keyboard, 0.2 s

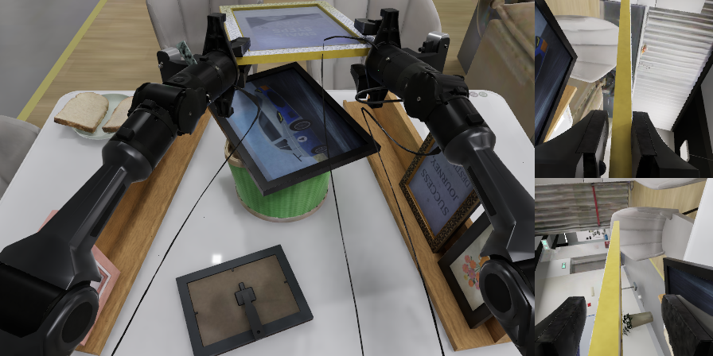R 157 369 629, -27 22 94, -1 97 -24, 60. L -44 351 585, 37 19 91, -1 -98 21, 14. Camera 706, -1 75 67, 100 1 0

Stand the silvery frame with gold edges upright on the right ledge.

R> x1 L> x14
